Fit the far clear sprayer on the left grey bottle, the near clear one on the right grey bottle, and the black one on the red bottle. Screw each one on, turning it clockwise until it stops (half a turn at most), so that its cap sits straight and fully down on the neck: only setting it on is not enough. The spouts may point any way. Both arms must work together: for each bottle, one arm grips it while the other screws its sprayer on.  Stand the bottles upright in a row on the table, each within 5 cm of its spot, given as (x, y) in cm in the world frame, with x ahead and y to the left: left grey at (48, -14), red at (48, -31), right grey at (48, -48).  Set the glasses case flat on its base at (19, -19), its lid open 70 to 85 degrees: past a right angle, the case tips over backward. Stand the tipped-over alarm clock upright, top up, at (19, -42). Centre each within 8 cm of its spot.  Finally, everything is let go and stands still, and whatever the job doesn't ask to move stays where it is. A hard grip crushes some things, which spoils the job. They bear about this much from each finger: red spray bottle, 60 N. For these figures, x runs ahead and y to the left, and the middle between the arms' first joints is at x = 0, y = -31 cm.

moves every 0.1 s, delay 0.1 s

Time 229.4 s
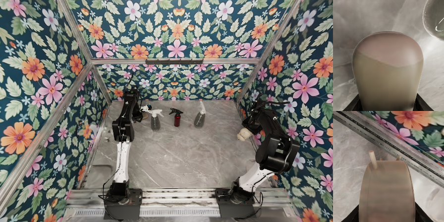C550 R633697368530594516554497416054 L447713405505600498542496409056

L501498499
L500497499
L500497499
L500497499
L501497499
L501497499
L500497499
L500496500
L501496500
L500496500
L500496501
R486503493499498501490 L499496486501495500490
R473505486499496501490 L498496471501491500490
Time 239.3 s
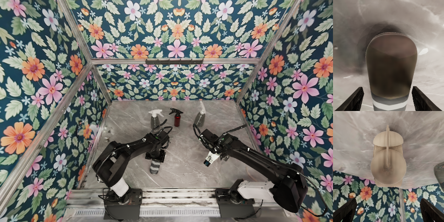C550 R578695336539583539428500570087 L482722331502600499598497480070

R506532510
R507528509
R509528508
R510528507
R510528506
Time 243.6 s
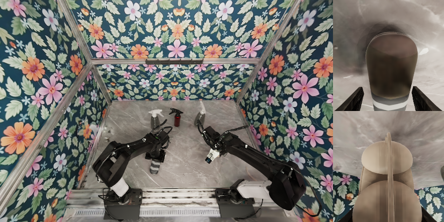C550 R582697341541583539429502570060 L482722331502600499598497480070

hold
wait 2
R493499499495502506490
R488499497490504512490
R483499496486506517490
R481504492483507519490
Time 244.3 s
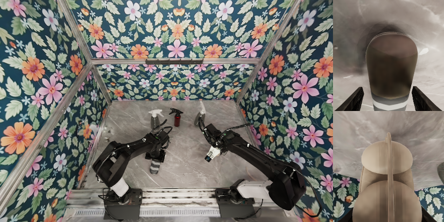C550 R581695342535586536430498572060 L482722331502600499598497480070

R479508488481507520490
R478509486481508521490
R477509486481509522490
R476509486482509523490
R476508487482509523490
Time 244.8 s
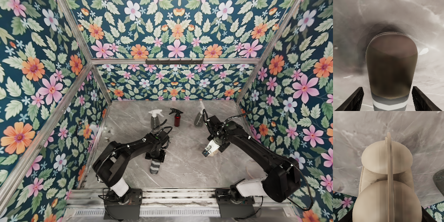C550 R575695341515597518438495578060 L482722331502600499598497480070

R474507487482509524490
R473506488482510525490
R472506488483510525490
R472506487483510526490
R471506488483510526490
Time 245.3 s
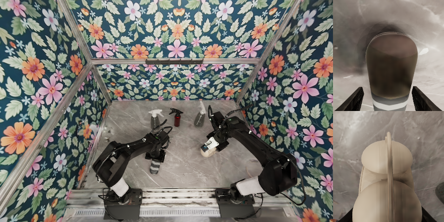C550 R568696339490599503448492585060 L482722331502600499598497480070

R471506489484511527490
R471508489484511527490
R472510489484511528490
R472513489483511529490
R473514491484511529490
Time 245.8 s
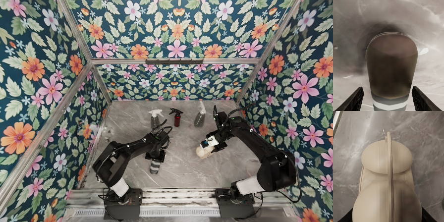C550 R562698336460591492463492592060 L482722331502600499598497480070

R472513492485512530490
R472514493486511530490
R472514494487511531490
R475517496489509528490
R478520498491508525490
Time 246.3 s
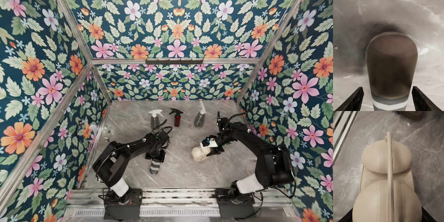C550 R556704334437577488475495597060 L482722331502600499598497480070

R482519499493506519490
R485518500495504514490
R488510499496503511490
R492507498496502507490
R494506495495502505514
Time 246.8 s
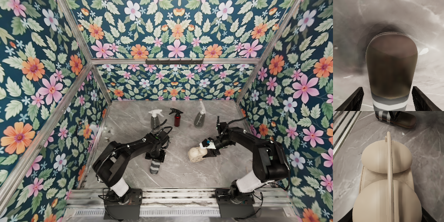C550 R552710335426567490480493598060 L482722331502600499598497480070

R495505494494502504505
R495503493493502504526
R495502492493502504519
R507492494493501504513
R518482496493501504500
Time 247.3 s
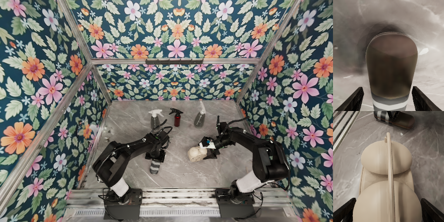C550 R553710335426566490481493598087 L482722331502600499598497480070

R528465498494501504500
R532456496494499503500
R518451487497493499493
R505450480500489495493
R488460474502485492486
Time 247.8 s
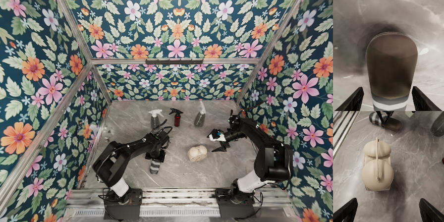C550 R564694341426567496483487598083 L482722331502600499598497480070

R480468472504483491486
R474484473505482491486
R472496477505482492486
R471503480506482492486
R469504485508483493486
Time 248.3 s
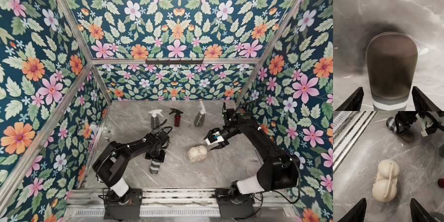C550 R555683334436576488457478588057 L482722331502600499598497480070

R468504489511484495486
R466503492513485496486
R465503493515485497486
R463503493515485498486
R461503494516486500486
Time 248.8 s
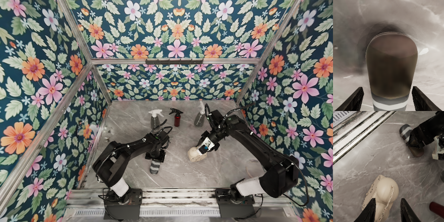C550 R542683329446583485434469568031 L482722331502600499598497480070

R459503494517487501487
R456505494518488503486
R455507493519489505490
R468509497513495504500
R469515498513496505500
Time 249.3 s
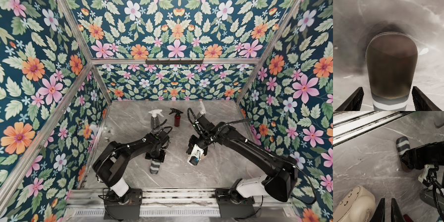C550 R526683324447585493421455542008 L482722331502600499598497480070

R465519497514496507500
R470518497512496506500
R467520496512497508495
R467521500513498510495
R468524498513498510500
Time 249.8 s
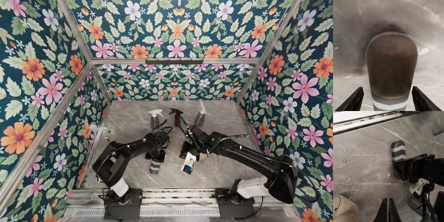C550 R517690322444583501420446528001 L482722331502600499598497480070

R469521498512499511500
R472515502510501511500
R476512503508501511500
R479510502507501510500
R482510501505501508500
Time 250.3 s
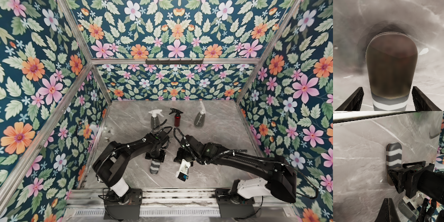C550 R509697321438578510424437517000 L482722331502600499598497480070

R484511499503501506500
R485511498502501506500
R487514497502501505500
R489516496501501504500
R490514497501501503500
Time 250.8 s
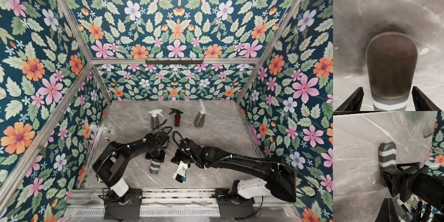C550 R505699321433573514428432512000 L482722331502600499598497480070

R491512498
R493510498
R495511497
R497511497
R497512496
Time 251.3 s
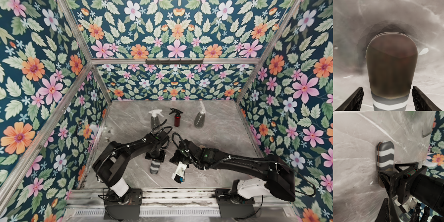C550 R504699321432571516429430511000 L482722331502600499598497480070

R497512496
R497512496
R497512496
R497512496
R498510496
R497506497
R497506497
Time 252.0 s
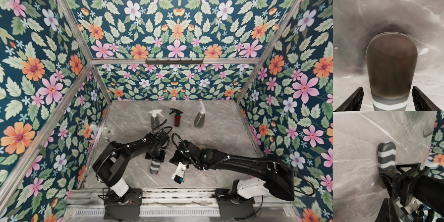C550 R504700321432572516429430512000 L482722331502600499598497480070

R498506497
R498506497
R498506496
R498507496
R498506496
R498506497
R498506497
R498506497
R498506497
R498506497
R498506497
R498505498
R498503499
hold
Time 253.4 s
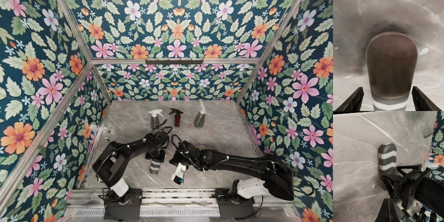C550 R503702320432572516429430512000 L482722331502600499598497480070

hold
hold
hold
L500500500499500500495
L500500500499500500495
L500500500499500500494
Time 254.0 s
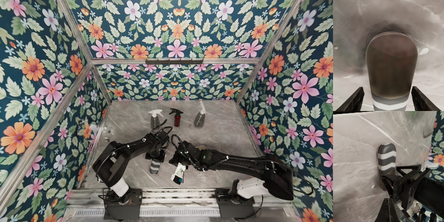C550 R503702320432571516430430513000 L482722331502600499598497480067

L500500500499500500494
L501500500499500500494
L500500500500500500494
L501500500500500500494
L500500500500500500494
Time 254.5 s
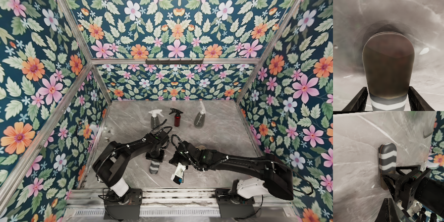C550 R503702320432571516430430513000 L482722331503600498598497480057

L500500500500500500494
L500500501500500500494
L500500500500500500495
L500500500500500500507
L500498500498500493500
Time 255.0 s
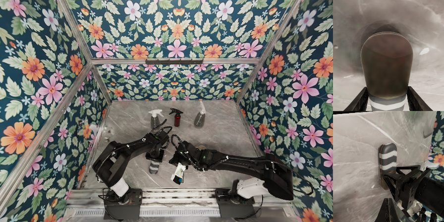C550 R503702320432571516430430513000 L482722331503600498598497480055

L500495500497500486500
L500493500496501479500
L502491499496502476500
R491505501 L507490500496503473500
R482510503 L510489501497504472500
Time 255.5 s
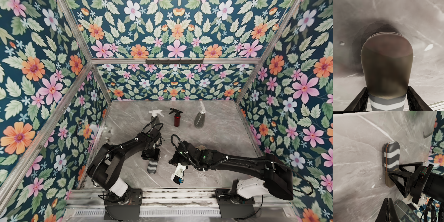C550 R503702320432571516430430513000 L478721331518598492597481485055

R474512505 L511489501498505471500
R469506508 L511488501499505471500
R473493511503501505500 L512489501500505477500
R474491512504502506500 L512489501500505477500
R478493512503502505500 L512489501501505477500
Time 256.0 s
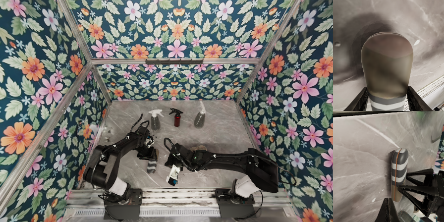C550 R496710320434574512427433513000 L477719331543589486589455488055

R479495511503502503500 L509491501500504479500
R482496510503502503500 L508493500499504479500
R484495509503502503500 L509494499498504479500
R485495509503502503500 L508495499498503479500
R488493509503502503500 L508494498499503483500
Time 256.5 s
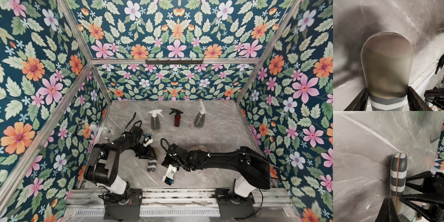C550 R491713321433573512428432513000 L476717333560578484578438489055

R488493509503502503500 L508494498499503483500
R488494509503502503500 L508493498499503482500
R487496509503502502500 L506494498497502480500
R488496509503502502500 L506493497498502482500
R489492509503501502500 L508492497499502486500
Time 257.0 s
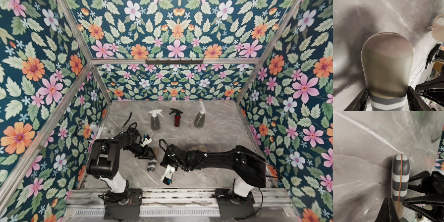C550 R489715322433573512428432514000 L476717333572568482567426491055

R491490508503501503500 L509490498500502490500
R492489508503501503500 L508491499500501492500
R493491507503501502500 L507492499500501493500
R494491507503501502500 L507493499500501494500
R494492507503501502500 L507493499499500494500
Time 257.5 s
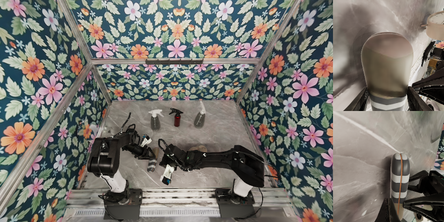C550 R488715322433573512428431513000 L476717333575564481563423489055

R494491507503501502500 L507493500499500494500
R494492507503501502500 L507493500499500494500
R495492507503501502500 L506494500499500494500
R495492507502501502500 L506494500499500494500
R495492506502501501500 L506494500499500494500
R495492506502501501500 L506494500499500494500
R495492507502501501500 L506494500499500495500
R495493507502501501500 L505494500499500495500
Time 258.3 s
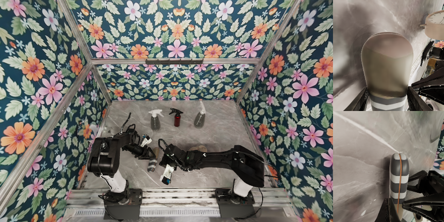C550 R488714322432572512429431513000 L476716332576562481562422489055

R495493506502501501500 L504495501500500497500
R495493506502501501500 L503496501
R495493506 L503497501
R495493506502501501500 L503497501
R495493506502501501500 L502497501
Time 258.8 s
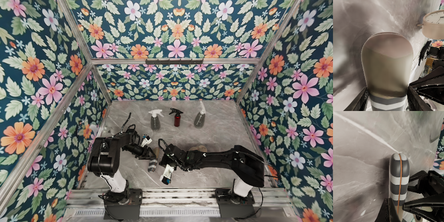C550 R488714322432572513429431513000 L477716332577561480560421490055

R497494506 L503497501
R499497504 L503497501
R501500503 L503497501
R502501502 L503497501
R502501502 L503497501
R502501502 L502498501
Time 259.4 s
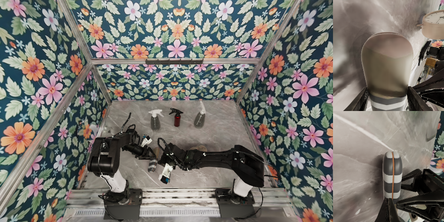C550 R486712323431571514430430512000 L477716332577560480560420490055

R502501502 L501498501
R502501502 L501499501
R501501502
R497502502
R491503503
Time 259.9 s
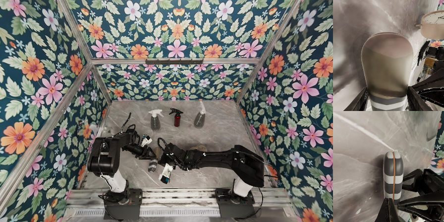C550 R487713323431571514430430513000 L477715332578560480559420490055

R490505503
R490507502
R492508501
R490506501
R492505500
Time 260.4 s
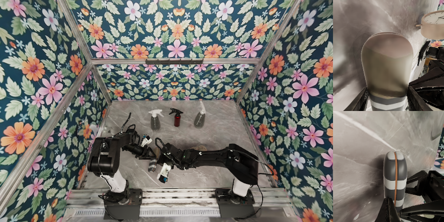C550 R484716325433573514428432513000 L477716332577560481560420490055

R494505499 L501498501
R497506498 L502496500
R499508497 L502496500
R502510497 L502496499499499497500
R504512496 L503496499498499497500
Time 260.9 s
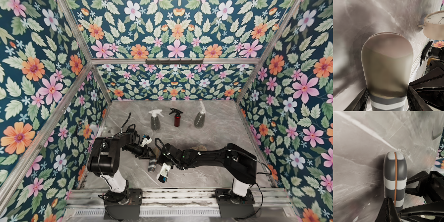C550 R484717325433572515429431513000 L477716333576562481561422489055

R506514496 L503495499498499497500
R507516495 L504495499498499497500
R508512495 L503495499498499497500
R509509496 L503495499499499497500
R511501496 L503495499499499497500
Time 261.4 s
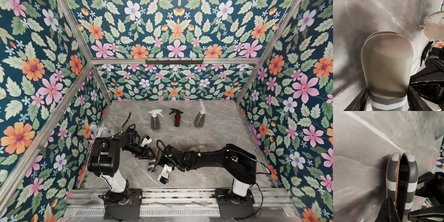C550 R486720324432572515429431513000 L477716333576562481561422489055

R513493495 L503496499
R509484495 L501498499
R505476497501499503500
R500474498
R497476499
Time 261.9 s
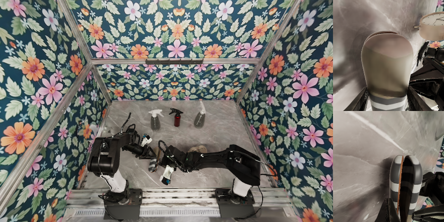C550 R488718323433572515429431513000 L478715333579559481558419490055

R496480500
R497484500
R500488499
R501490498
R500489499
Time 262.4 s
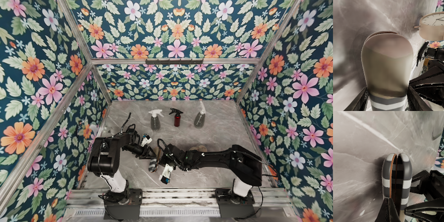C550 R487715324433573515428432513000 L478715333579559481558419491055

R500488500
R500488500
R499488500
R499488499501499503500
R499488499501499503500 L499502499
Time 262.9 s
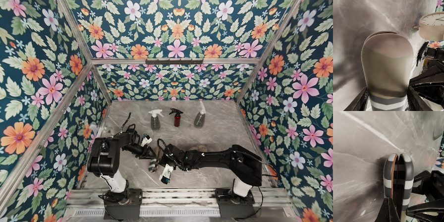C550 R488716323434573515428432513000 L478715333579559481558419490055

R499488499501499503500
R499488500
R499488500501500503500
R499489500
R500492499
